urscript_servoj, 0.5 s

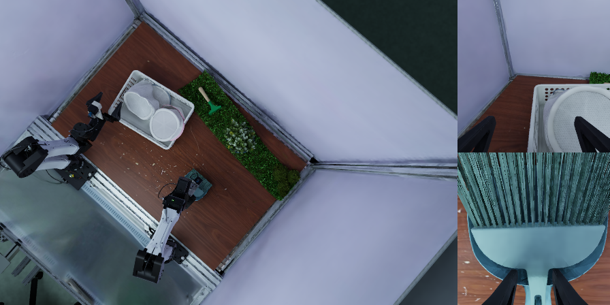R joints 24 90 52 -48 1 27, 245 -202 40, 8 0 -100, -5 -100 -1, 43. L joints -6 84 10 72 -19 3, 350 328 152, 97 24 -4, 24 -97 -6, 93. Camera 482 -261 1391, 3 3 -100, 66 -75 0
servoj([0.4125, 1.5644, 0.9135, -0.8415, 0.0192, 0.4647]) # right
rq_move(139) # right
servoj([-0.0971, 1.4656, 0.1673, 1.2490, -0.3300, 0.0557]) # left
rq_move(0) # left

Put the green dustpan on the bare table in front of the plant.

servoj([0.4155, 1.5611, 0.8923, -0.8294, 0.0264, 0.4787]) # right
rq_move(137) # right
